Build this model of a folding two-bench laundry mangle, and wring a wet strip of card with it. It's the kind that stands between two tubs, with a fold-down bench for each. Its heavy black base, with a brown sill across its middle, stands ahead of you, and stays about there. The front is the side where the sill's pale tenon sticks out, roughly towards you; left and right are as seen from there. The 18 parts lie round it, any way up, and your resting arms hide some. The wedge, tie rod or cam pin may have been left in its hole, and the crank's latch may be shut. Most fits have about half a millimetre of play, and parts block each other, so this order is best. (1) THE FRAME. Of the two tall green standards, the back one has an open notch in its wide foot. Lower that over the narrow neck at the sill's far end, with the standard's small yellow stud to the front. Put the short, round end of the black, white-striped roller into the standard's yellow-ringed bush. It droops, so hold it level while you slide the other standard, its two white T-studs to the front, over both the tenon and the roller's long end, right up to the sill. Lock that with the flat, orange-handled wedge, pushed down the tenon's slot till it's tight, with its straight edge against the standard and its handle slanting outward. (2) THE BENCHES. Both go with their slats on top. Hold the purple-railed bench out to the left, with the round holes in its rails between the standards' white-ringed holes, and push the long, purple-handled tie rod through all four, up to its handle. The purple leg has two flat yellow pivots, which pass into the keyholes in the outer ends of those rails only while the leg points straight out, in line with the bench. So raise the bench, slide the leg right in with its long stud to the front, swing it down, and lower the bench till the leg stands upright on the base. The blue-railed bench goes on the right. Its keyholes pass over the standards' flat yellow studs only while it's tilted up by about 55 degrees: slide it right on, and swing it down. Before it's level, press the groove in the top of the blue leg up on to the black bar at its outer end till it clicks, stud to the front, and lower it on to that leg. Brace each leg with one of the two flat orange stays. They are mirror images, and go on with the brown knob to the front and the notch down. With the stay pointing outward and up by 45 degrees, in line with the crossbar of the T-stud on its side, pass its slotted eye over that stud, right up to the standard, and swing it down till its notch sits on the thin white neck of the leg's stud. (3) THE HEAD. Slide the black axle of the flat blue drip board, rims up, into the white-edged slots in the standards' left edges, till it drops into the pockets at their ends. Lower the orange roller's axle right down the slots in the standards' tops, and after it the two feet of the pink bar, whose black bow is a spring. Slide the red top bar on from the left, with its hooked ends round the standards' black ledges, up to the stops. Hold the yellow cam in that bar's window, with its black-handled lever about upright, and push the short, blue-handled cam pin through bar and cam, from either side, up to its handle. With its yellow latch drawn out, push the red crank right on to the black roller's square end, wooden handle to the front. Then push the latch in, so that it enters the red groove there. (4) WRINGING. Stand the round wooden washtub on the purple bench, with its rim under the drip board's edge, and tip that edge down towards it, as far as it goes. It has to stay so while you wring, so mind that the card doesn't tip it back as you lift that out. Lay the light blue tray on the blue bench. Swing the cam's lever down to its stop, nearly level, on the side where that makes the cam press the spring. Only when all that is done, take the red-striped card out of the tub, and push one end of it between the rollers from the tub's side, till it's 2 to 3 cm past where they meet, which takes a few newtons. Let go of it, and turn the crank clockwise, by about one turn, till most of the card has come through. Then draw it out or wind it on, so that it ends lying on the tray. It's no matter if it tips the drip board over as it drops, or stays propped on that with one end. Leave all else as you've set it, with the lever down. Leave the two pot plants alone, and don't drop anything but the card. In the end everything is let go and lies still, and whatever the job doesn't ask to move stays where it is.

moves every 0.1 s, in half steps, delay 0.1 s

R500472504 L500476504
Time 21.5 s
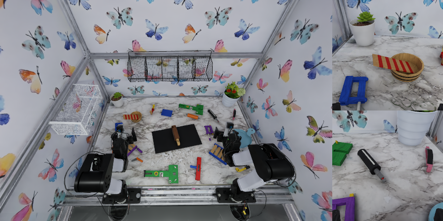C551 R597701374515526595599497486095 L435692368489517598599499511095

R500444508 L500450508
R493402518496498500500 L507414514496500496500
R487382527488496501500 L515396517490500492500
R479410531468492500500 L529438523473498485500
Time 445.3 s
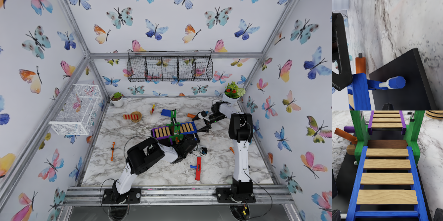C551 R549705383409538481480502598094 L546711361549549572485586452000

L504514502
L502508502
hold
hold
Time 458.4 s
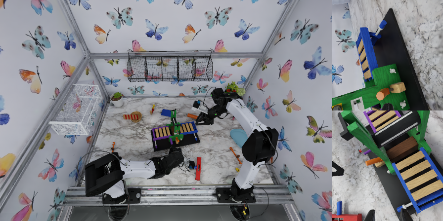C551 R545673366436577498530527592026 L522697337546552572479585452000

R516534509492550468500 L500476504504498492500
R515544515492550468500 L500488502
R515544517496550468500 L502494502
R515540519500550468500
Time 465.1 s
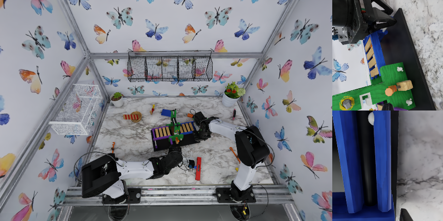C551 R556718362498599517598499519026 L522694337547548574483587454000

R498492500
R498492500
R498492500
R498492500
R498492500
R498492500
R498492500
R498494500
R498496500
hold
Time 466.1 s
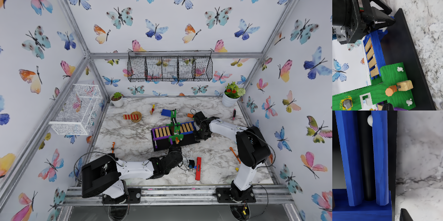C551 R556717362497598518598499519026 L522694337547548574483587454000

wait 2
R500500500500500500509
R500500500500500500509
R500500500500500500505
hold
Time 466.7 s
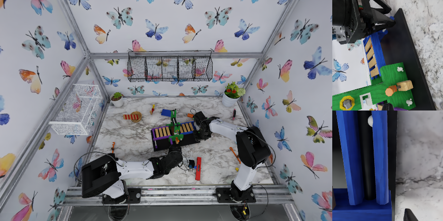C551 R556717362497598518598499519034 L522694337547548574483587454000

R500484492 L490490494495502512500
R503470486498500500500 L480480489491504524500
R501456488 L463466510491498526500
R498448490 L448464534493492526500
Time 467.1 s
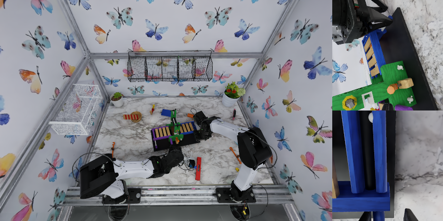C551 R557715361497598518598499519034 L522691337546552572479585452000

R496446498502500500500 L433478553493486528500
R496458500 L444500537493490526500
R496474502 L440516531491492526540
R496486502 L434524533489490527540
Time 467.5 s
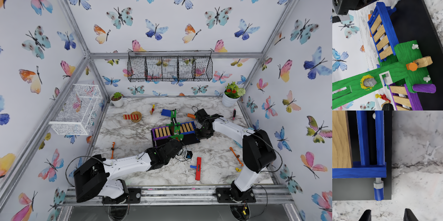C551 R557708361497598518598499519034 L515686344536557574476582448007

R496492504 L422524546489486527525
R494492508 L440516537491490522500
R492492508 L441522529489492524500
R494492508 L435530527485492525500
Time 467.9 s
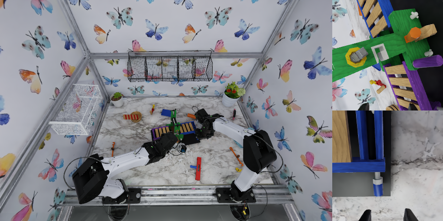C551 R558708360497598517598499519034 L505687352524563574474578443039

R494496504 L420536534481488529500
R496500502 L435534525483490525500
L433536517481492525500
L427536513479492525500
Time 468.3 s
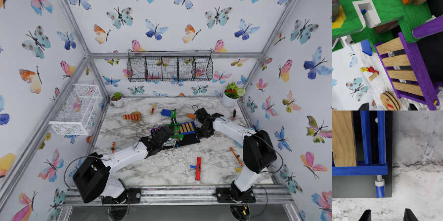C551 R557706361497598518598500518034 L495690358512569571472571436039

L411536518477488525500
L429532513479490521500
L430532505477492521500
L426532501475492521500
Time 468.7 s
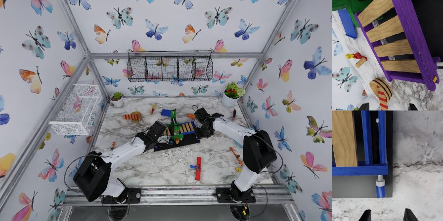C551 R557706361497598519598500518034 L483693362501575566472563428039

L408534502471488523500
L426530497475490519500
L428530489473492517500
L423530484469492517500
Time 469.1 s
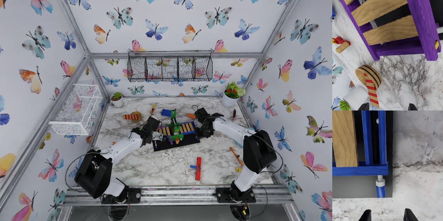C551 R557706361497598519598500518034 L471695364490581558475555420039

L407532486467488516500
L427528485471492515500
L429530475469492513500
L427528469465492510500
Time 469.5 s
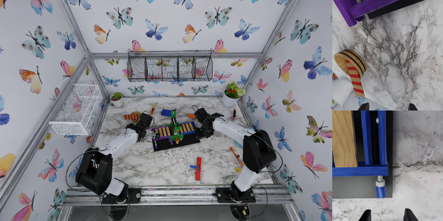C551 R557707361497598518598500518034 L459697364482585549480545413039

L412528466461486510500
L431524469468492508500
L436524459466492506500
L432524451464492504500
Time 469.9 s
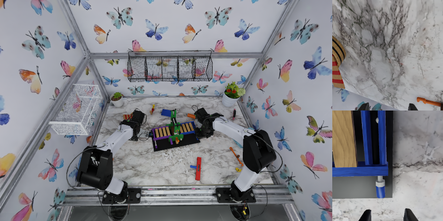C551 R557707361497598518598500518034 L447699363475590537487535407039

L418524448460486504500
L413522442458484502500
L417522436456484498500
L427520432458486496500
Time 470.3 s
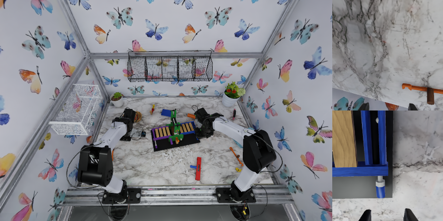C551 R557707361497598518598500518034 L434700359472593523497523403039

L433516433462486494500
L443516435464488492500
L451514442468490492500
L462514448470494493500
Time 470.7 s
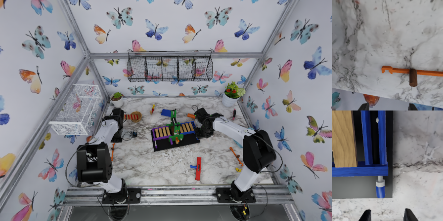C551 R557707361497598518598500518034 L422700353472596509509512401039

L478522455474498493500
L488530459478500493500
L494534464480502493500
L496536464480502493500
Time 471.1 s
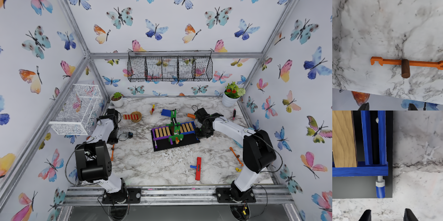C551 R557707361497598518598500518034 L417701351473596503514507401039

L498540464482504495500
L498540464482504495500
L498540464482502495500
L498536468484502495500
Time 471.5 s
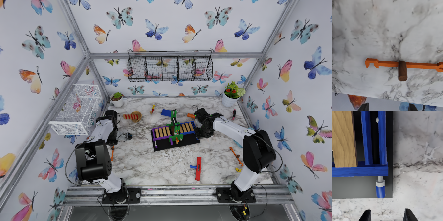C551 R557707361497598518598500518034 L415703350474596501514505401039

L500532468484502495500
L504528468484504495500
L503524470484504495500
L506524468484504495500
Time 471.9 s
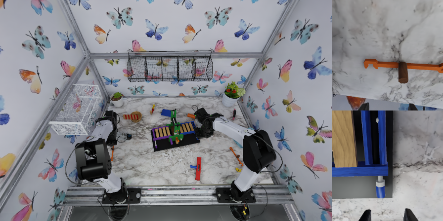C551 R557707361497598518598500518034 L415705350474596501515505401039

L506524468482502495500
L505520472484502495500
L503512480490502496500
L503506484494502498500
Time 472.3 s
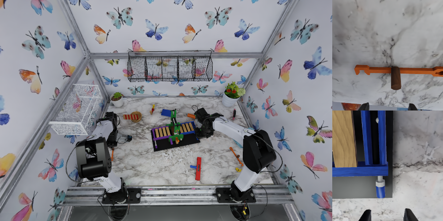C551 R557707361497598518598500518034 L415707347475597497514500401039

L502500490
L502496496
L502496500
L500496502
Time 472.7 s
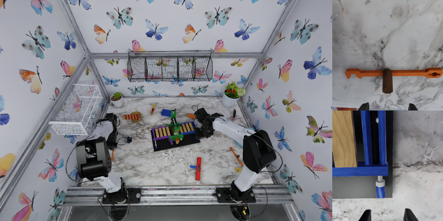C551 R557707361497598518598500518034 L415708345476597494513497401039

L500496502
L500496502
L500496502
L500496502
L500496502
L500496502
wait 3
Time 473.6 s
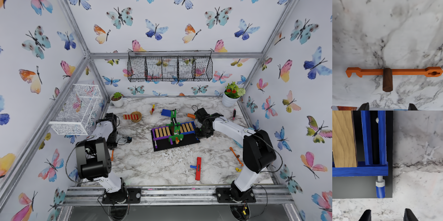C551 R557707361497598518598500518034 L415708346476597495513498401039

hold
L496518502
L490534502500498502500
L488548501
L482554503
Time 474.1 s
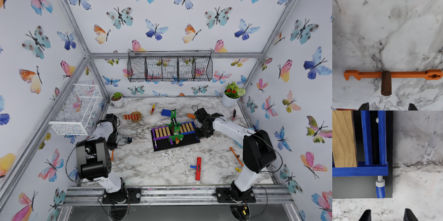C551 R557707361497598518598500518034 L415710345476597495513498401039

L482550505
L484542507
L488528509
L490520508
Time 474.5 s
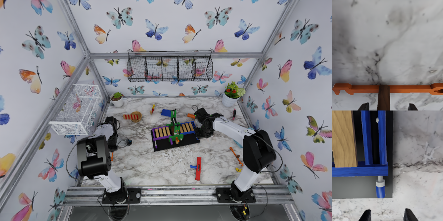C551 R557707361497598518598500518034 L414715345476597495513498401039

L492516504498500502483
L492514500496500502483
L492514498496498500491
L494512498
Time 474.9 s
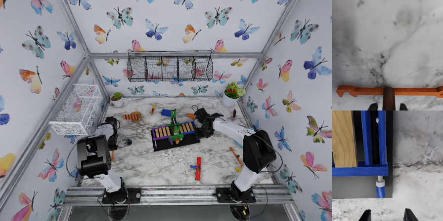C551 R557707361497598518598500518034 L414716346476597496513499401023

L496506500
hold
L500502500500500500477
L500500500500500500477
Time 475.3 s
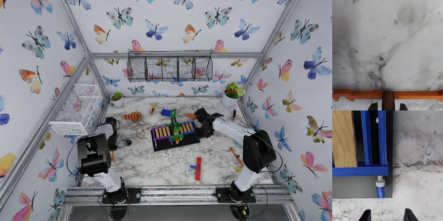C551 R557707361497598518598500518034 L413717345476597495514498401017

L500500500500500500489
L500500500498500500489
L500500500498500500489
L500492498
L502482500
L502468498
L502454500
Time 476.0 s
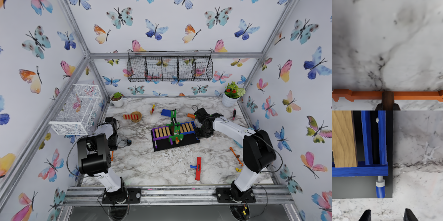C551 R557707361497598518598500518034 L413717345476597494514497401011

L500440504
L500428504
L502440502
L502456498
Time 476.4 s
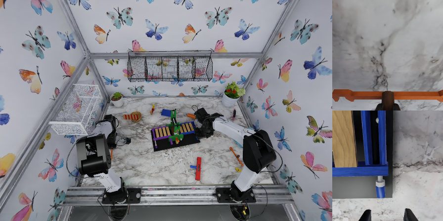C551 R557707361497598518598500518034 L413712346476597493514496401011

L502472496
L502476498
L502476502
L500476504506502502490
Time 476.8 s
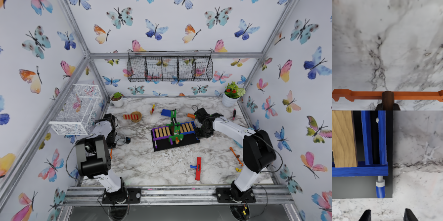C551 R557707361497598518598500518034 L413710345477597491514495401011

L500480506506500502490
L500486506
L500494504
hold
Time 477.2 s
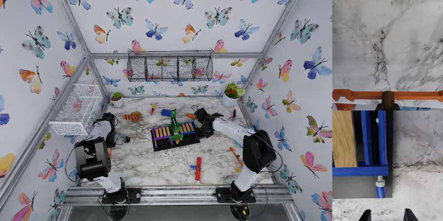C551 R557707361497598518598500518034 L413707345476597494514497401011

hold
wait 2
R486502495495504516500 L520506501510490508490
R474504491489508529500 L542512502519482517490
R473504489486510535500 L570514499523486515490
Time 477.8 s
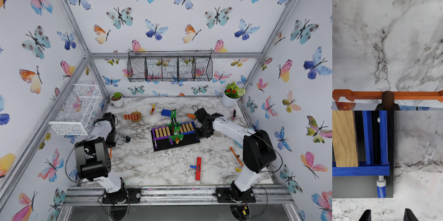C551 R556707361495598517598502518034 L414707345474596495515499401011

R475504489486512535500 L580514498522492511490
R478506491486512535500 L578512502520494507490
R482506489489510527500 L556510503516494505490
R482504491489510527500 L553504513516494501490
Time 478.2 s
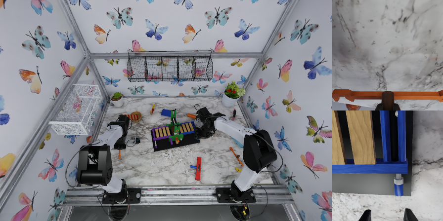C551 R552707359480597511597518513034 L429707346469595504513509401011

R482500491489510529500 L557494521518496499490
R482500491488510533500 L569488531522500497490
R486502491491508526500 L553488529520500497490
R484498491491508526500 L553482533522498495490
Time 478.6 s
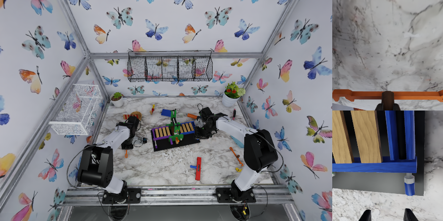C551 R550707358469595507595531507034 L439707347470595511511515402011

R482492493491508530500 L561478533522498493490
R482490493488510533500 L578472536524500491490
R486492493491510528500 L561478529520500491490
R484490493491508528500 L559480521518498491490
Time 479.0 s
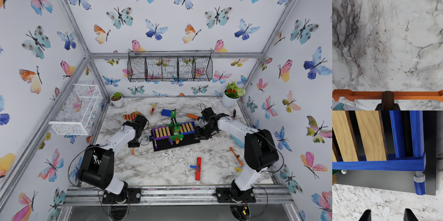C551 R548707357458591504591542501034 L449703351473594520508523403011

R482486491491508530500 L563482517519498489490
R484482493488510533500 L581474520521502487490
R488486493491508528500 L563480517517500489490
R486482495493508530500 L563478513517498487490
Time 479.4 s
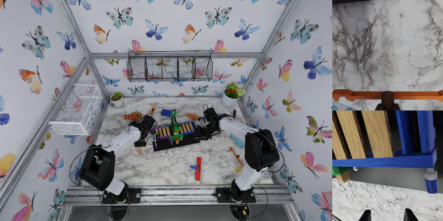C551 R546706356448585501585552494034 L460700352478593528506530405011

R486478493492508532500 L568478507517498487490
R486476493490508536500 L584474506519500485490
R488476495493506530500 L566480507515500487490
R490474498495506530500 L562480503513498487490
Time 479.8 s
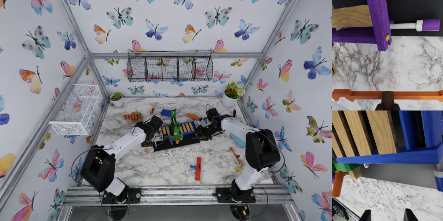C551 R545704356438578499578562488034 L471697352484593534505535407011

R490472496493506530500 L564480499513498485490
R494472494492508532500 L580474494515502483490
R494476496495506526500 L564482497513500485490
R494474494495506528500 L562480493511498484490
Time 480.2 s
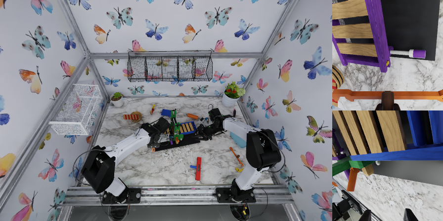C551 R544702356429571499570570482034 L482694350491592539505540408011

R494468496495506530500 L567478489511498482490
R498466496492508534500 L581472484511502480490
R498470496497506528500 L565480489509500482490
R498470496497504526500 L559480485511494482490
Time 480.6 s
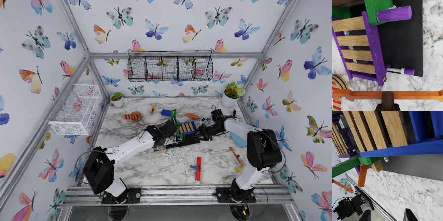C551 R544699356422563499561576477034 L492690347498590543504543410011

R496468496497504524500 L563478479511490480490
R498466496499504524500 L571472475513490479490
R500472496499502520500 L561486479515480483490
R500478496501502516500 L539506486516466491490
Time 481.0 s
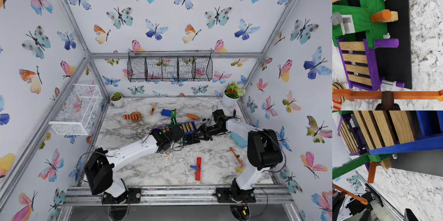C551 R543697356417556499554580473034 L502686341505589546509546411011

R498480496501500512500 L510530498518454499490
R500484496502500510500 L494542508520448503490
R500486496502500508500 L479542515526444503490
R500486496502500508500 L473540515530444505490
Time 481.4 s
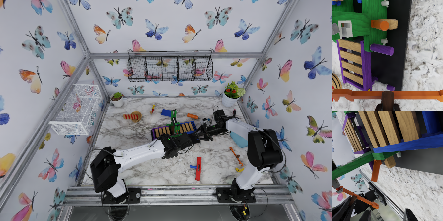C551 R543696356415553499552581472034 L505689339498585552524551418011

R500488496502500506500 L469542513534446506490
R500490496 L465544512536450508490
R500492498 L461540512540452506490
R500494500 L461534514544454506490
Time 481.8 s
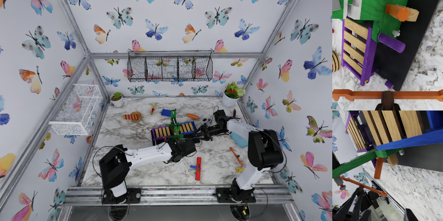C551 R543695355414551498549582472034 L503693340485579560540560431011

L465528514550460504490
L467524514552464502490
L469518513556468501490
L473514513558472499490
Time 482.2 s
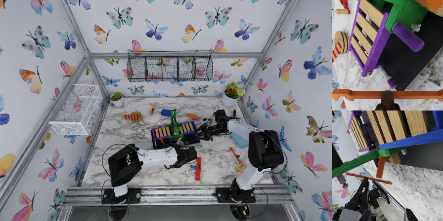C551 R543694355414550499549583473034 L498697341470564570552573455011

L477510511560478497490
L482508509560484497490
L486504507560490495490
L490500508562494493490
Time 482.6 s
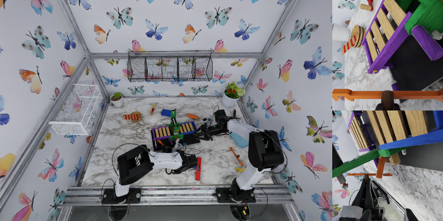C551 R543694355414550499549583473034 L497699341463547580558579481011

L494502504558500493490
L498504502554506493490
L505512512544504492490
L511516523534500492490
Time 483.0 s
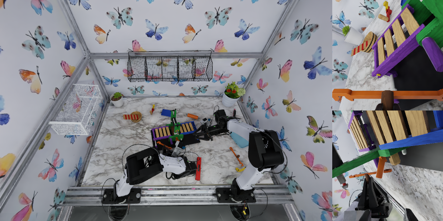C551 R543694355414550499549583473034 L497700341464528589564577501011

L517518527526498491490
L515510523520500493490
L505504524516500497490
L497504526512500501490
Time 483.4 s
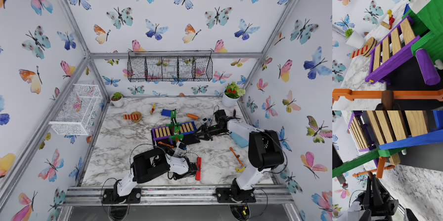C551 R543694355414550499549583473034 L500702344465521591568573510011

L495506528510500502490
L495506526508500504490
L493504522508500506490
L493502522506500506490
